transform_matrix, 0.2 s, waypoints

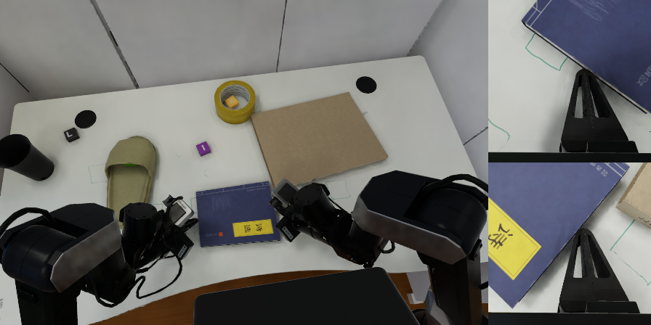R 288 -88 24, 52 43 -74, 64 -77 0, 0. L 285 117 19, 42 -60 -68, -81 -59 2, 0. Camera 109 23 770, 38 -6 -92, -15 -99 0
right matrix: 0.572 0.636 0.518 0.288 0.473 -0.771 0.426 -0.088 0.671 0.001 -0.742 0.024; gripper: 0.000
left matrix: 0.411 -0.809 0.420 0.285 -0.548 -0.587 -0.596 0.117 0.729 0.015 -0.684 0.019; gripper: 0.000

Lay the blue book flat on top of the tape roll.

right matrix: 0.551 0.642 0.533 0.293 0.459 -0.766 0.450 -0.082 0.697 -0.003 -0.717 0.047
left matrix: 0.379 -0.816 0.437 0.290 -0.532 -0.578 -0.618 0.111 0.757 0.002 -0.653 0.044
